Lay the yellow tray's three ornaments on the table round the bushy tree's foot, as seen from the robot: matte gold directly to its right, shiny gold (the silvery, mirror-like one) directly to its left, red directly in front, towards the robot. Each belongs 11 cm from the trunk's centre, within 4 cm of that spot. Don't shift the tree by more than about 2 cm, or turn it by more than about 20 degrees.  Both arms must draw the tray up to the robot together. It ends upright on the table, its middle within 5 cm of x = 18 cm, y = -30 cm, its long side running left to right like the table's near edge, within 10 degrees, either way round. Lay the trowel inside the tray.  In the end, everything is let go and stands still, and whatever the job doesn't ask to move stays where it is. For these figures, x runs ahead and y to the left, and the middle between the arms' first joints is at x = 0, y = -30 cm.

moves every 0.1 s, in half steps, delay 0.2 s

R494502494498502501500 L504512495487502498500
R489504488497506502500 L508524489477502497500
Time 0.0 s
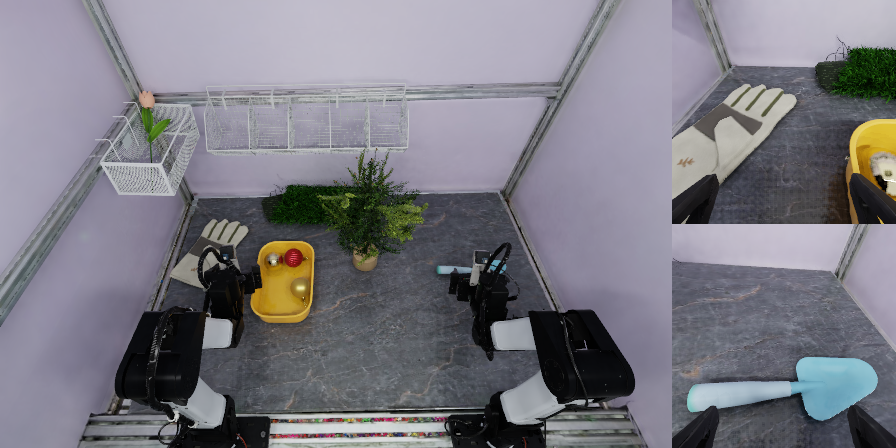C550 R594705377518538591598489485092 L426698381479531593598507520093

R469504476495508503500 L515522485464506493490
R451500465493510504500 L520514487456506490490
R441494460495512503495 L524510485447508486488
R445492455493516504495 L529510482441510485493
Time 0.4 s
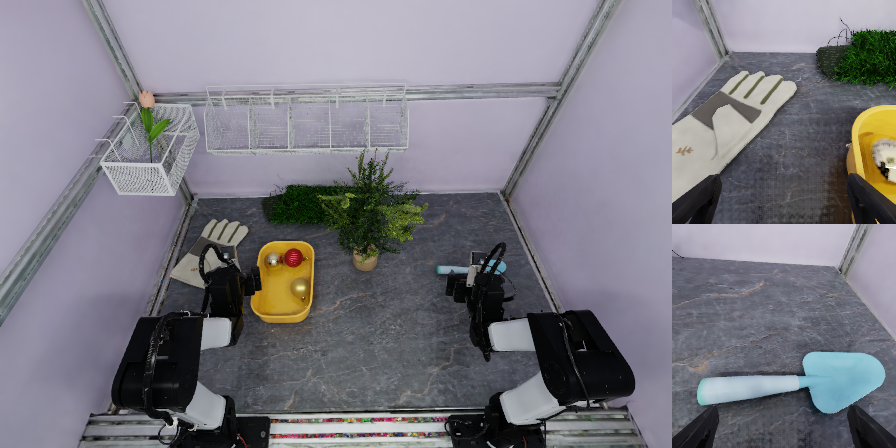C550 R590706376517540590598489486092 L426700379480540589598507518086

R449498453493518504494 L532514475437512485489
R450500452491520505500 L533518468434512484492
R451498454493520504500 L532518464434512484488
R450490459495520503500 L533520461434512484492
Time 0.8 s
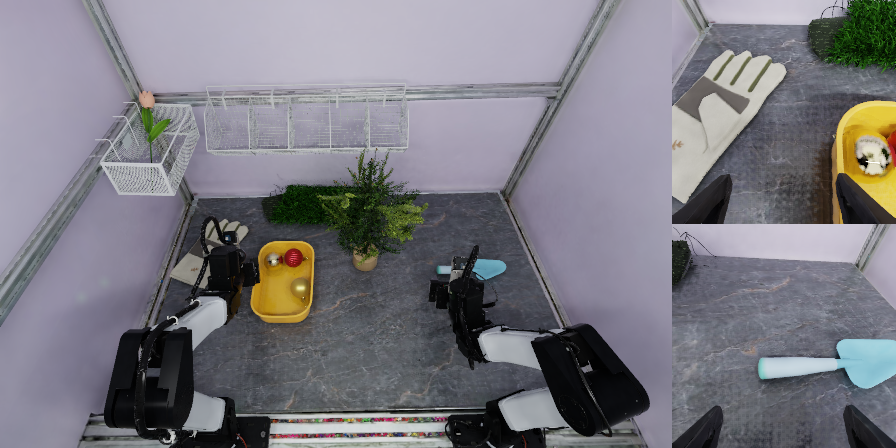C550 R577705370515543589599491487086 L429697381486560579599505513072

R450482464497520504495 L535526460432512485489
R450480464497522504495 L535528456431510483492
R449482462497522504495 L536520457434510484488
R451484461498520501500 L536514457434510484492
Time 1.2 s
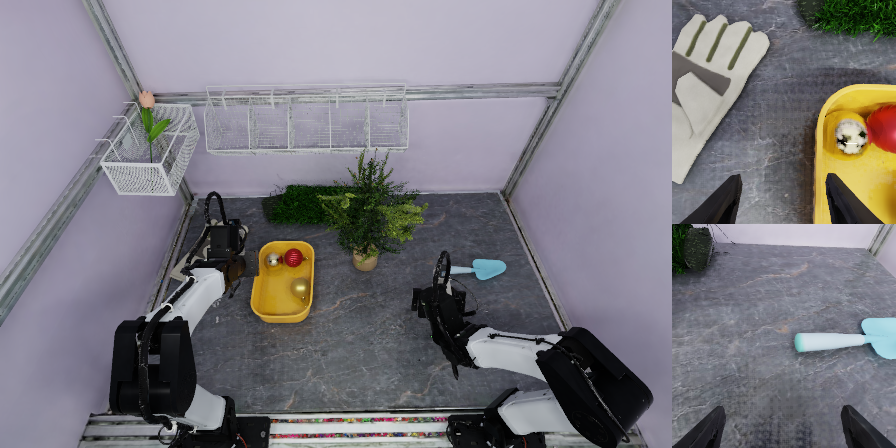C550 R566705364516547587599492486083 L432696381493577563600502508059

R453488460497520499500 L533508461437510485489
R456494458495520498500 L531506462438510484493
R454492459496520497495 L526506465449508487494
R454490459496518497495 L523506467460508490500
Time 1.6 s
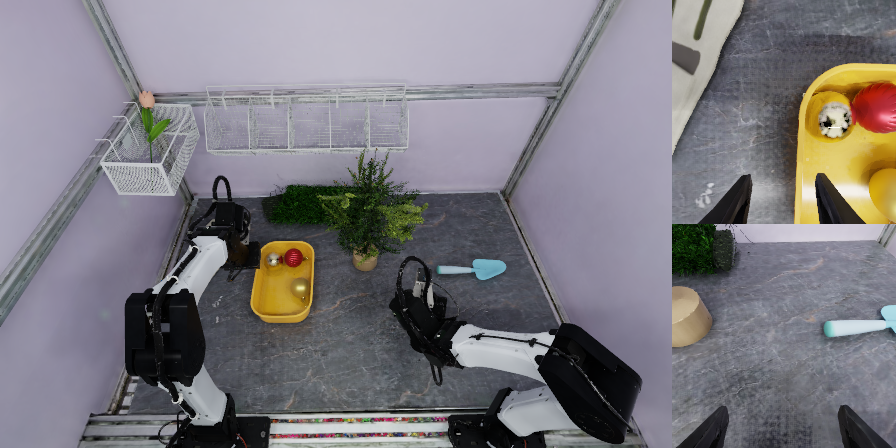C550 R551702358516550585599497484079 L436696381502593538600497504043

R454490459498518497495 L517506468474506494500
R454488459498518497500 L511502475484506495500
R454488459498516497500 L510500481489504497500
R454486459499516494500 L509500488492504498500
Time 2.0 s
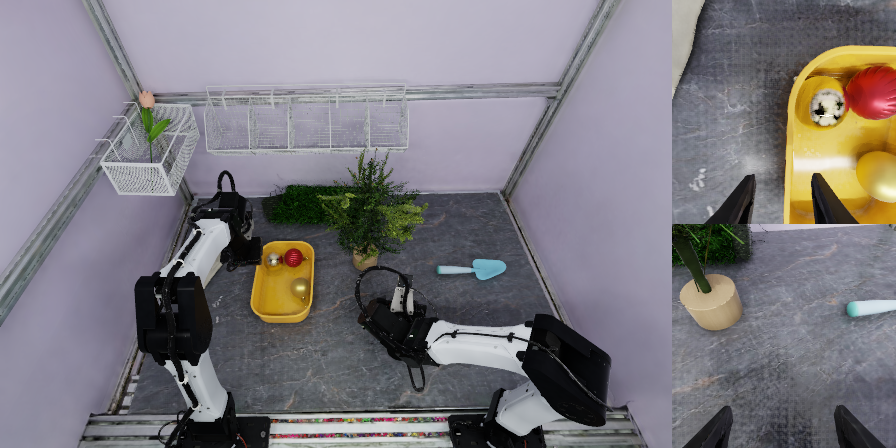C550 R540702353516553583598499481073 L438696379506597524600493503039

R454486459499514494495 L509498491494504497500
R455484461501514493495 L508498493495504498500
R456484465501512493495 L508498493495504498500
R453484469500512491500 L508500493
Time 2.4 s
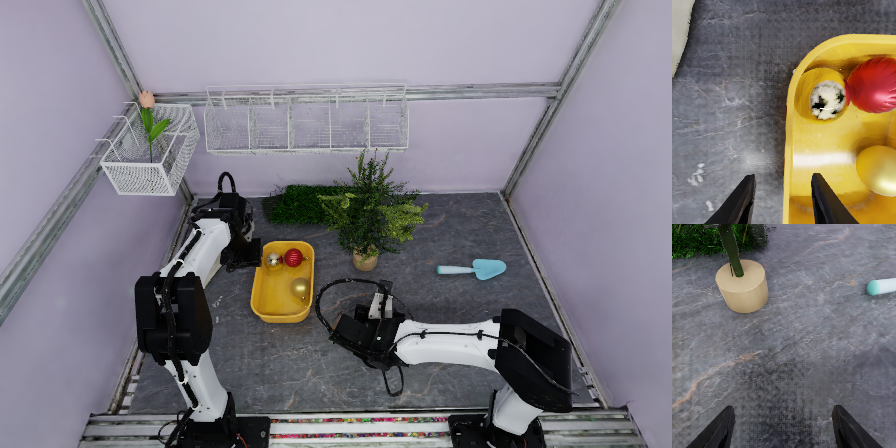C550 R525701347517557580597502477069 L438697378506598521600493503039

R451484486496512493493 L506502494
R449486499494510494494 L503502496
R449490512491510496492
R449494515486510496495
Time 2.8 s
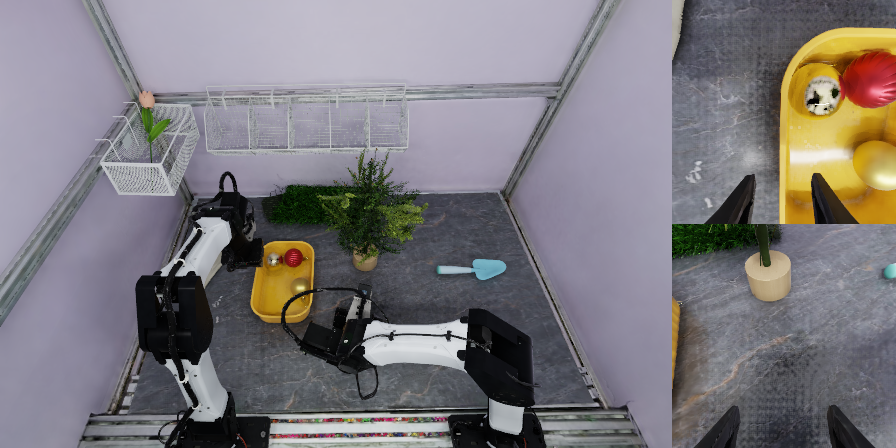C550 R512699344518559578596505473062 L439697377507598519600492501039

R449498519484510495492
R449498519484510495494
R455500523483512494491
R463502520484512493494
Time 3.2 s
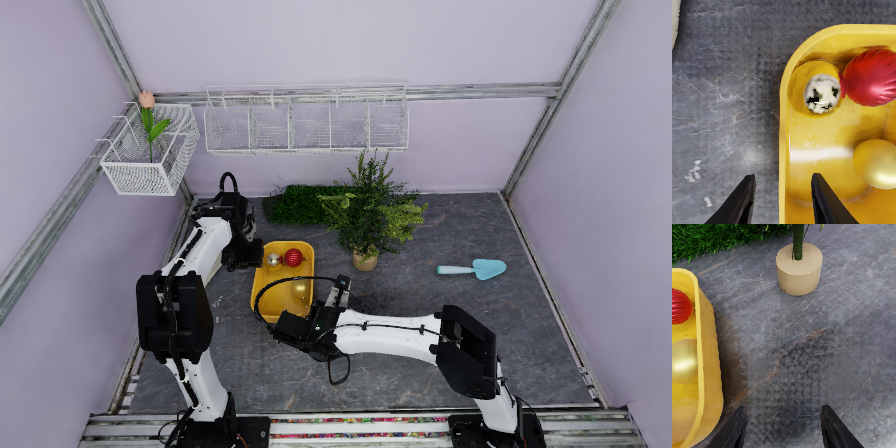C550 R498697347517564575595510470052 L439697377507598519600492501039

R485506510487510489500
R497508506488508486495
R498506505488506486495
R493504508491506489500
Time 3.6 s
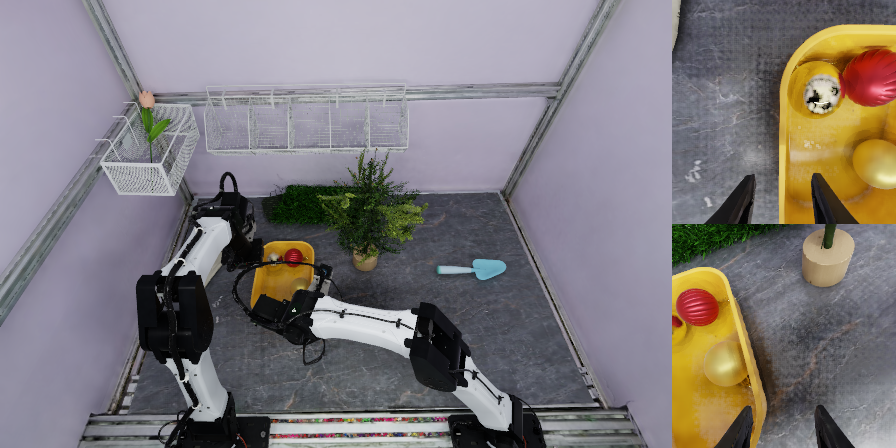C550 R487696351517569570593513465044 L439697377507598519600492501039

R500506509491506489500
R511508503492506486500
R514508504495504487500
R514508504495504487500
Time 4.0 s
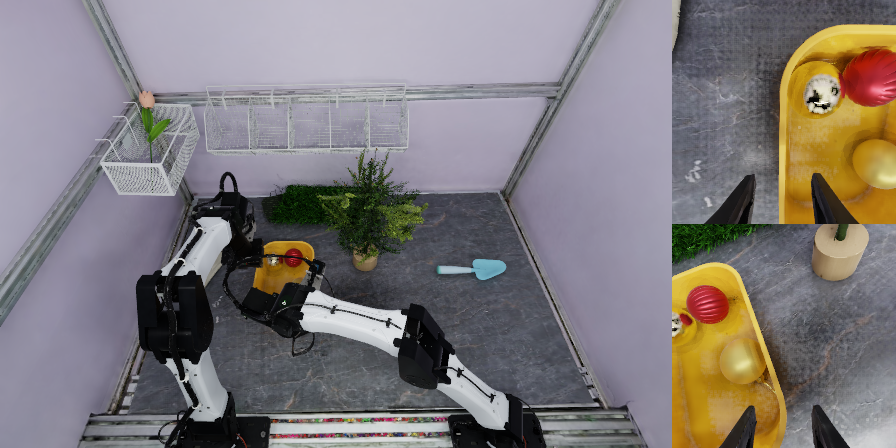C550 R482696352516572567592514463041 L439697377507598519600492501039

R509506504496504489500
R507506508497504490500
R508508507499504489500
R515510503498504488500
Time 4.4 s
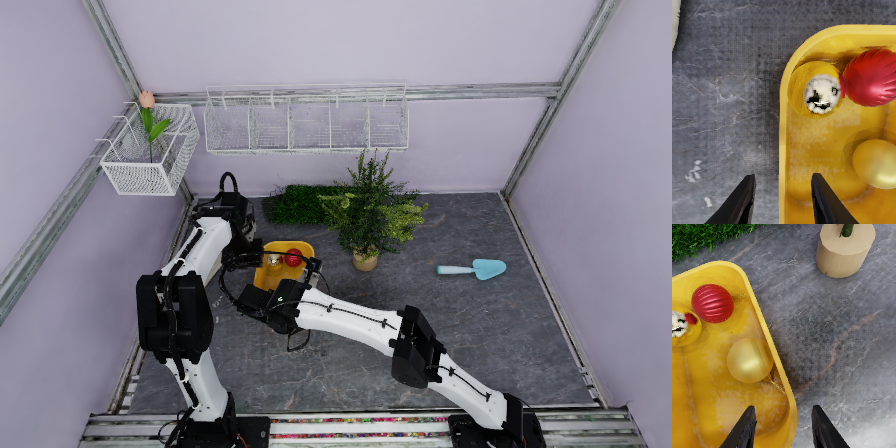C550 R480695353516573566591514462041 L439697377507598519600492501039

R520510503498502488500
R523510501498502488500
R523510501499502487500
R522506502500502488500
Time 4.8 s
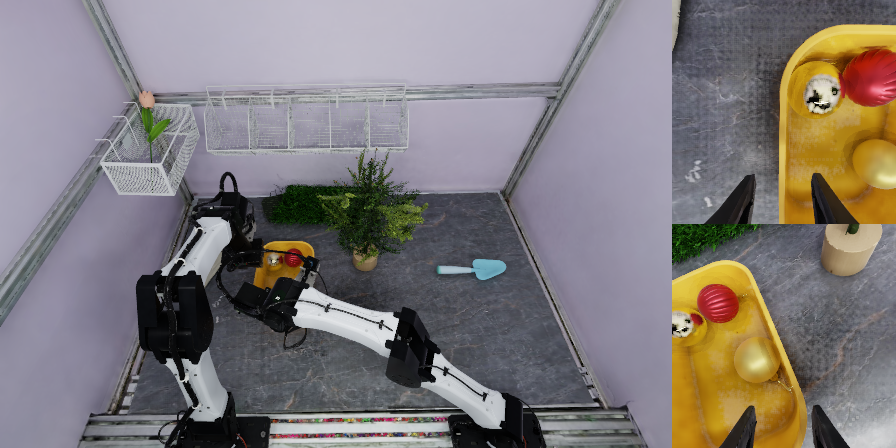C550 R478695354516574566591515462041 L439697377507598519600492501039

R522504502500502488500
R520504503500502488500
R517504502500502491500
R513502502501502493500
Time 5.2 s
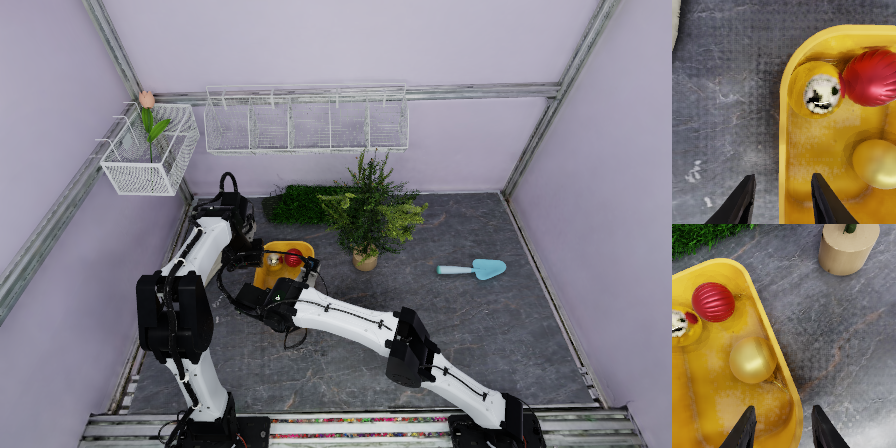C550 R479696354517574565591513461041 L439697377507598519600492501039

R505502502
hold
hold
R495496503
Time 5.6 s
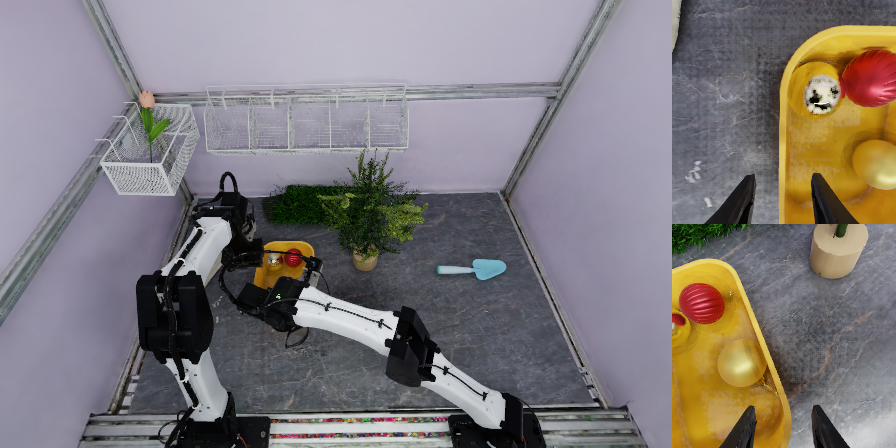C550 R482697353521574564591509461041 L439697377507598519600492501039

R495492503
R497492502
hold
hold
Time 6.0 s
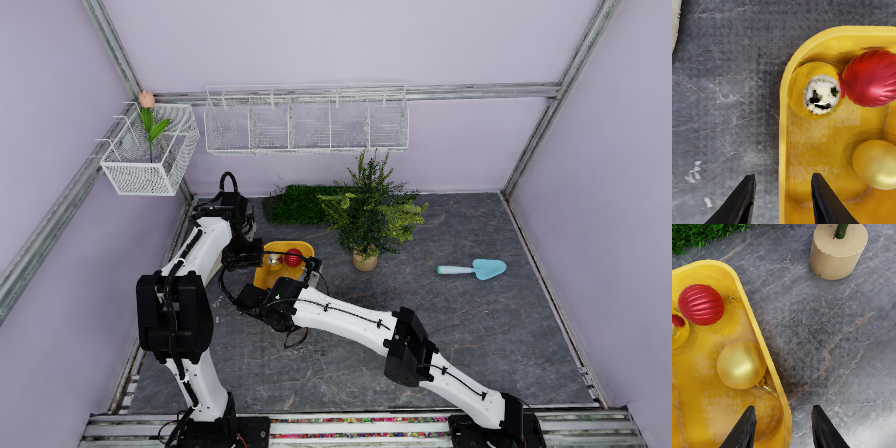C550 R481697354521573565591509460041 L439697377507598519600492501039

hold
R496508500502500503500 L503510501502500499500
R492518502 L504520503503500498500
R491538500502500503491 L506542499
R492546502501500506491 L509564491
R496544500500500504491 L508562489497500499488
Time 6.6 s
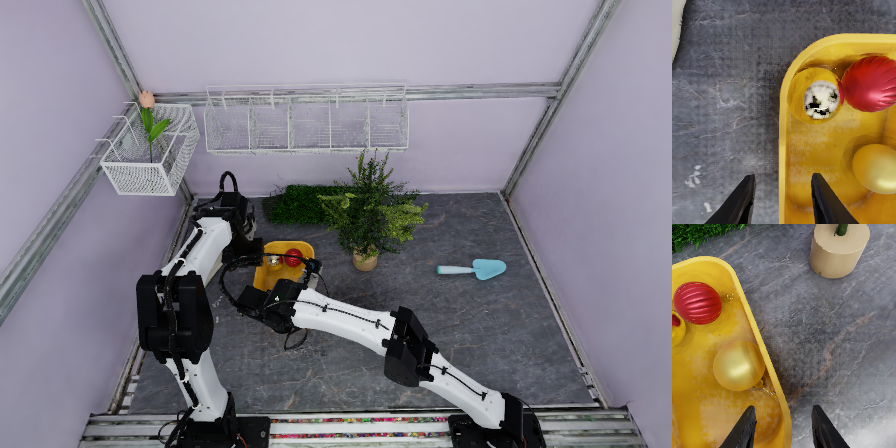C550 R481699354522573565591508460039 L439698378507598521600492501039

R495528498501500506495 L509552491499500498488
R488496500503500510488 L507532496500500500484
R495488498502498508490 L505520493497500499490
R498486497498498505484 L505512493497498499483
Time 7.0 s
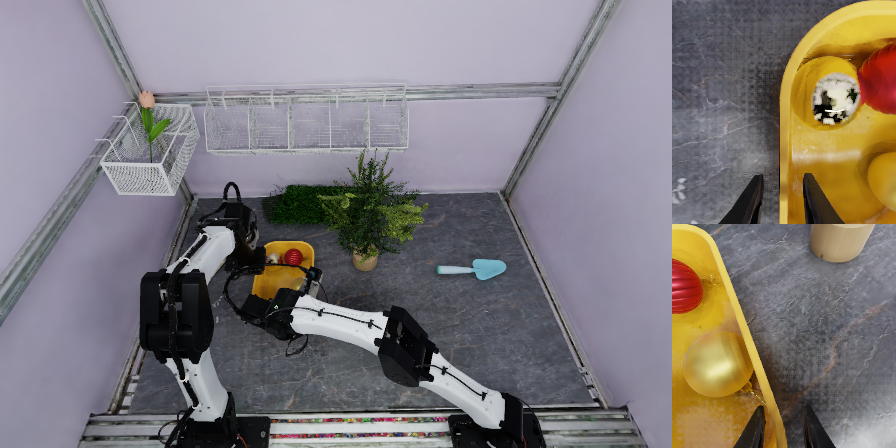C550 R482708354523572565591507460026 L440705377508598520600492501026

R498484497497498504488 L504510491496498500488
R499482494498494505494 L507508484496494500495
R501482493498488505495 L515506478495492498500
R515480490498476505495 L525506459493482499500
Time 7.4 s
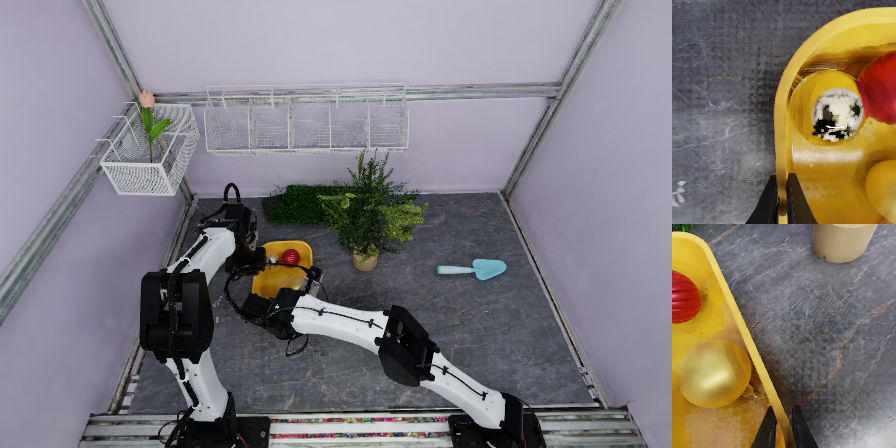C550 R481708355522572566591510459013 L439706377506598521600493502006

R526480485497466504495 L531506441493474499500
R539480480497456499490 L539506419491464500500
R541478479498450501490 L539504410489458501500
R539480480498446501504 L539504405489454504500
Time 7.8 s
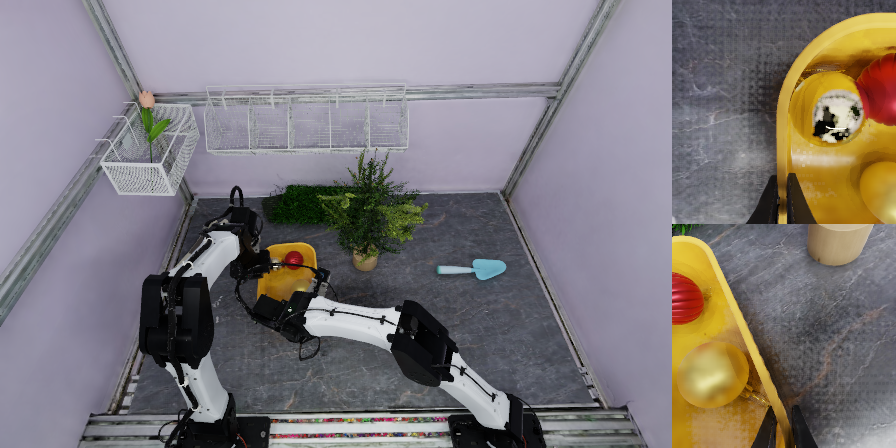C550 R487707354517572568593512465012 L444706373507598521599491511006

R535480481498442501500 L537502406489452504500
R529480482498440501500 L535502407490454506500
R526480481498440501500 L533502404488456507500
R523482483498438501500 L533500404488466507500
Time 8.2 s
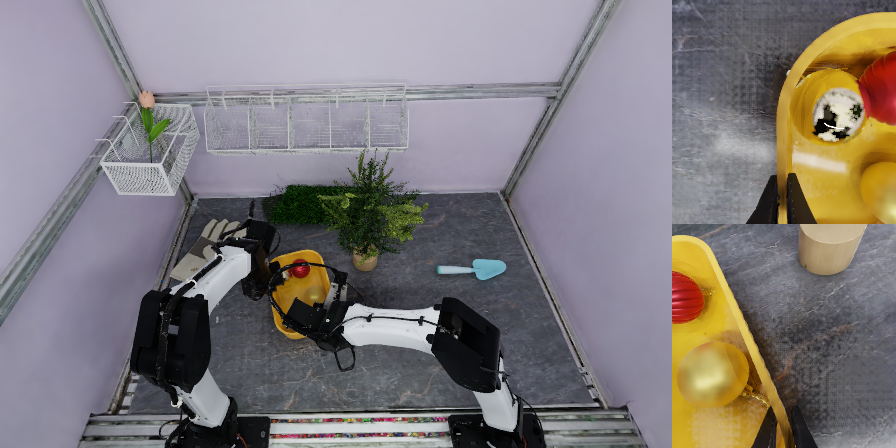C550 R499707351505572569598510483012 L452706362504598519595491529006

R522484481498438501500 L532500402488476507500
R518484483499436503500 L532500402488482507500
R517484481501434502500 L533500399485486506500
R515484482501432502500 L536500400485488506500
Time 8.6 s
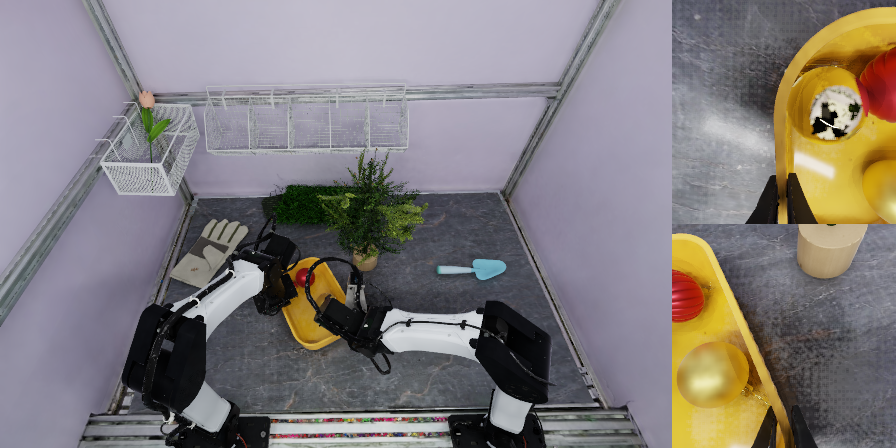C550 R508706349491573568600509503012 L461706351501599516589492544007

R513484482501432502500 L535500398485492506500
R507484480501430502500 L535500398483494507504
R504484479504428503500 L536500395483498507500
R502486478504428503500 L538500396483496507500
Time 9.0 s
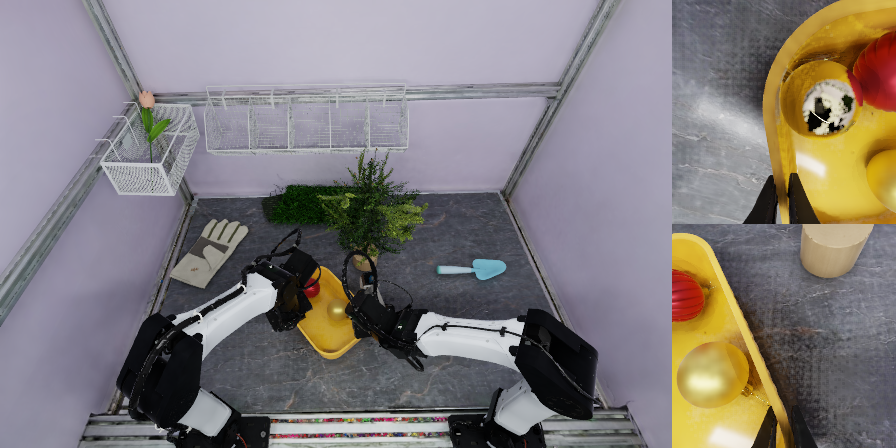C550 R517706348478575563597510523012 L470705340500599514585493552009

R503488476503430505500 L539500405485490506500
R501488477504430507500 L541500409486488503504
R498486476504428507500 L544498407484490504500
R498484476505428509500 L548498409481490503505
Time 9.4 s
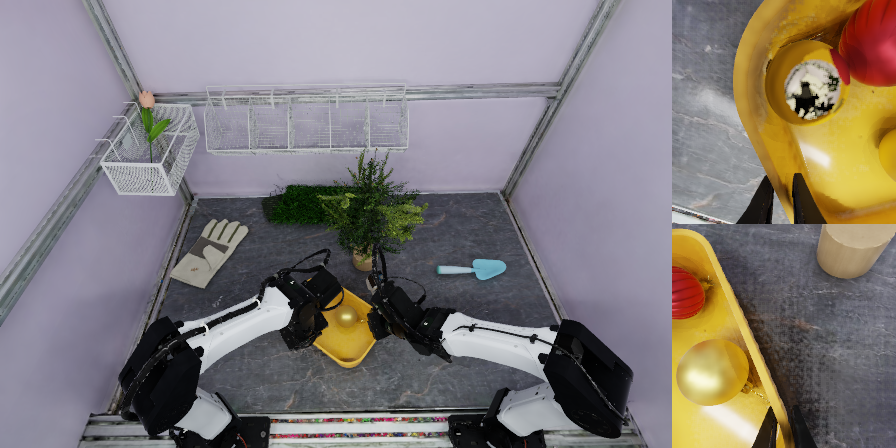C550 R523706347464576554589509545012 L479705328498599511584496554015

R497484474505430509500 L547500416481484503500
R499484473506432510500 L549502420482484505506
R499484469505430509500 L544504423483480507505
R499486466505430509500 L543504426484480509510
